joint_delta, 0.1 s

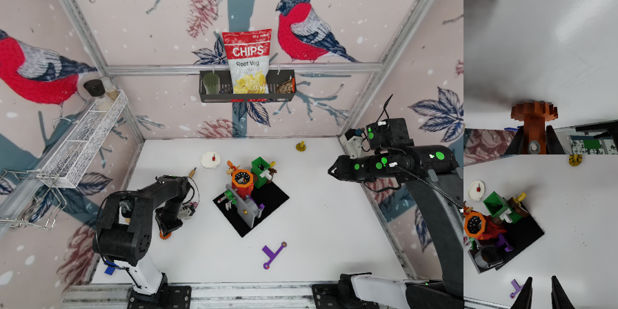R joints 4 77 98 -79 -10 10, 293 -258 306, 49 22 -84, 1 -97 -24, 21. L joints -9 102 58 -69 -20 38, 212 330 32, -32 39 -87, -78 -62 1, 20. Camera -51 62 798, 65 0 -76, -1 -100 -1

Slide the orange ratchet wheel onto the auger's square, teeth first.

R505551518522469448499 L500454517469514489480
